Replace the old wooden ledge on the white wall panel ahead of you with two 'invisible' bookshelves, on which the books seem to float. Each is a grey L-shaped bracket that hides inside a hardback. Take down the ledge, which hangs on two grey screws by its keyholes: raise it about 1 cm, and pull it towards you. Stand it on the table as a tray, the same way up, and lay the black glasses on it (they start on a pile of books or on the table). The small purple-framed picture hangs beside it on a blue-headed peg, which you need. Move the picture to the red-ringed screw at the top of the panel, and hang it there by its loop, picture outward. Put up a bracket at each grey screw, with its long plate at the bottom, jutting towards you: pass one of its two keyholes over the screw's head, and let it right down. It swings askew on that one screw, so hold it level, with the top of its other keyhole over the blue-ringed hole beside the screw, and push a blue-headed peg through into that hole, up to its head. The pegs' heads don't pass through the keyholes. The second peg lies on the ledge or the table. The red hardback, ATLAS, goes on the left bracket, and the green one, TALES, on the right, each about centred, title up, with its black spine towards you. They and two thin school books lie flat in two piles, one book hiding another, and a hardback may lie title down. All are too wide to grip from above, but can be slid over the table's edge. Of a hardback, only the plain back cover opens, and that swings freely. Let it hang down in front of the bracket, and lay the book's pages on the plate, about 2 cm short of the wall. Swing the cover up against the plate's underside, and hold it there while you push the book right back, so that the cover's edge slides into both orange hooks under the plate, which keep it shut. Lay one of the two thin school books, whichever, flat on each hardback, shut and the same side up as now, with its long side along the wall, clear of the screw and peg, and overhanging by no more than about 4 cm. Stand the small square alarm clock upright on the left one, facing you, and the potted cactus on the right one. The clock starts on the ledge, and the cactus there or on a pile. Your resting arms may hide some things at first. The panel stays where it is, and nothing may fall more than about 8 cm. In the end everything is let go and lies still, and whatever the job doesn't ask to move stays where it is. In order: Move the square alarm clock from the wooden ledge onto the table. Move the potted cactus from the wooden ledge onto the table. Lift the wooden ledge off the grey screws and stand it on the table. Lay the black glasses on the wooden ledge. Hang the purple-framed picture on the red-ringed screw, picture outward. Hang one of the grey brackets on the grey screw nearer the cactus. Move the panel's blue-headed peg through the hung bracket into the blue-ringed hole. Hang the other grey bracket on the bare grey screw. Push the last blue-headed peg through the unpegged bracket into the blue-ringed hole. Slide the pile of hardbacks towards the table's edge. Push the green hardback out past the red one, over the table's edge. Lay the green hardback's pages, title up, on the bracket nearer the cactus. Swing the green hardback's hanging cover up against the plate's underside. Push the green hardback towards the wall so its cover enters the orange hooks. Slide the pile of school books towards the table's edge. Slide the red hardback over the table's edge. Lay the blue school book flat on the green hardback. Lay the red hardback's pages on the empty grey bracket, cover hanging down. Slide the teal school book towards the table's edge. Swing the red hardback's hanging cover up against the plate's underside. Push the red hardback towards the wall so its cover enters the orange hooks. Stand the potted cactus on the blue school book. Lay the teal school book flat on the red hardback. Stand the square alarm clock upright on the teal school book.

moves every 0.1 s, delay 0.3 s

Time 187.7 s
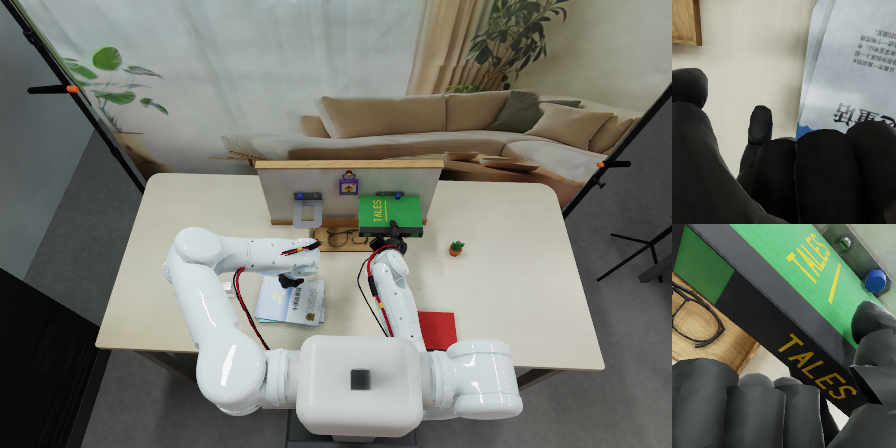C559 R538782413510488599499401488045e551765286 L467805392532564569450574455037e420701346

hold
R508500487 L505508499
R516500474 L509517497
R512502479 L506514497
R511499479500497502500 L503512498
R513496472501494503500 L503514499
R512494474501489504500 L501513495
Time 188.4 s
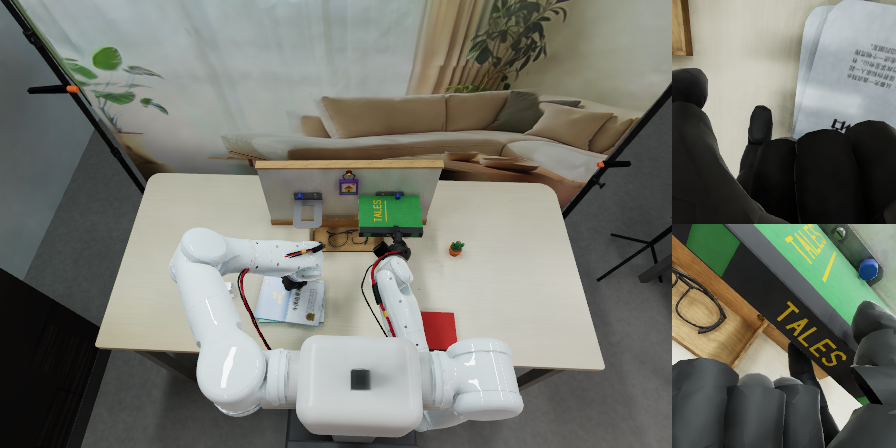C559 R541782407510488599499401488045e555765280 L470809391533564569450574455037e422703347

R503491480502485507500 L498509493
R504488484502484507500 L497505490
R503490484501484507500 L497503486
R504491486501486506500 L495501482
R504495488500488505500 L494502479499499500500
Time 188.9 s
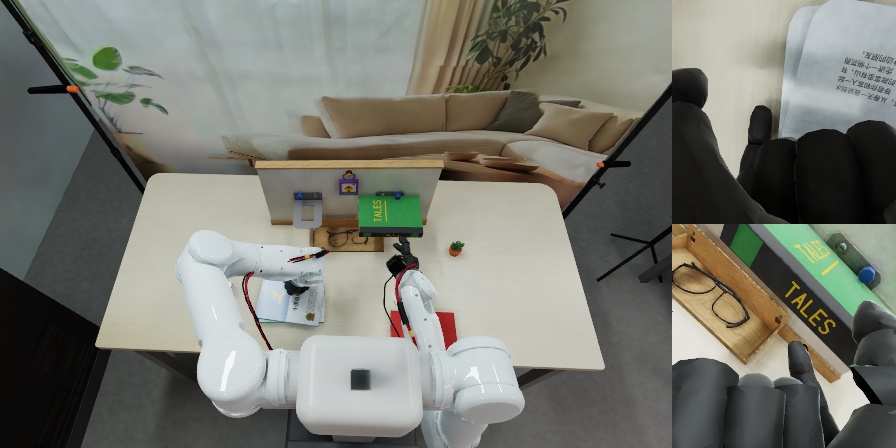C559 R542778396487485598514402487045e565765269 L471814389532564570450574455037e423706347

R504496491499490503500 L494502480
R504498495499495501500 L495503486e500495501
R502498497499496501500 L496503488e502494502
R500499495499494502500 L495503488
R502498496500495502500e522496501 L495503487
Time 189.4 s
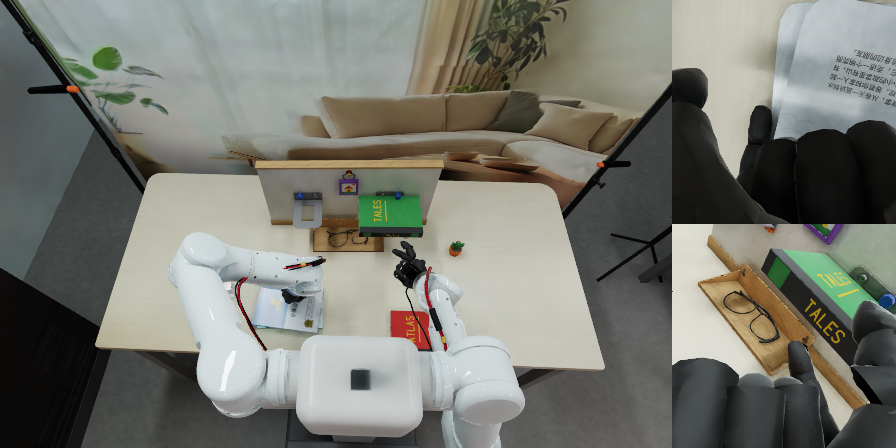C559 R543775391469484594524403491045e575763265 L469813383532563571451575455037e420706346

R502499497499496502500e525495502 L495503487499499501500
R501501496498495501500 L496503487
R500500496499495501500 L496503488
R502499497500496501500 L496503489
R502500499e516495502 L497503492
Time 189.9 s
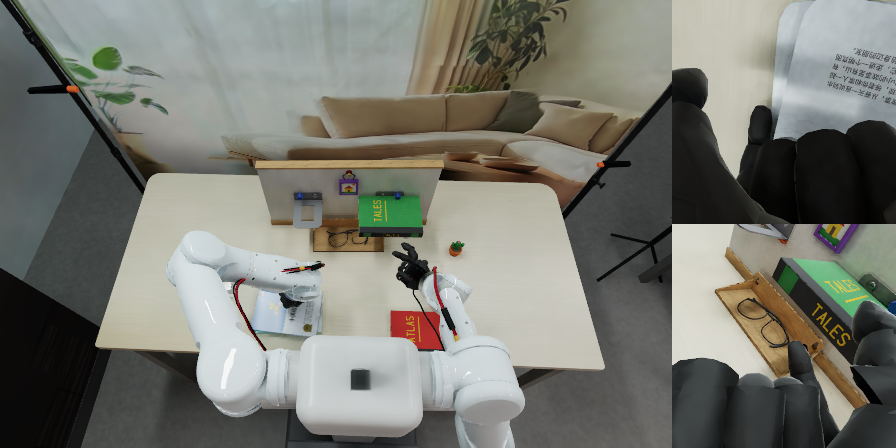C559 R542775389461485591529404496045e582762266 L468813379531563571451575455037e420704346

R502501500e513496502 L497503494e502498501
L497503495
L497503495
L498503495
L498503495
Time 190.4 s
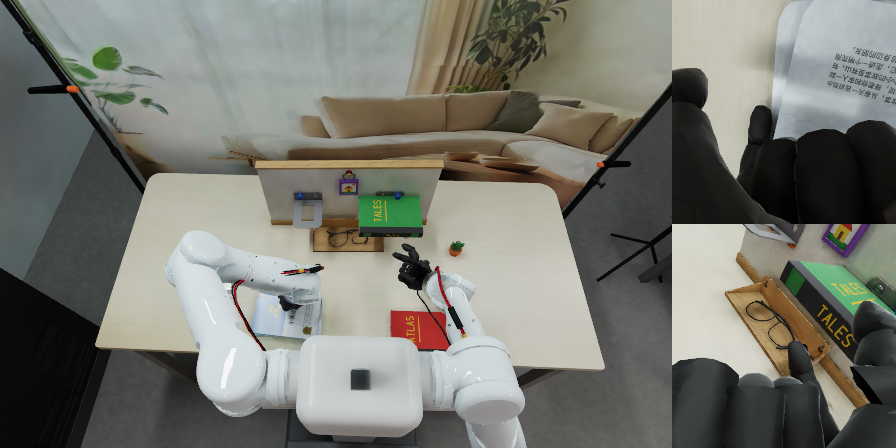C559 R543775388458484589530404497045e587760267 L467813377531563571451575455037e419704346

L498503495
L498503496
L498503496
L498503496
L498503496
L498503496
L498503496
R500501494496493502500 L496503486498499500500
R499502489494486503500 L494503477
R505501496497492501500e532488510 L495503481
R504504497496493500500e537485513 L496503483499499501500
R500509492493489499500 L496503482
R501508494494490499500 L497503482
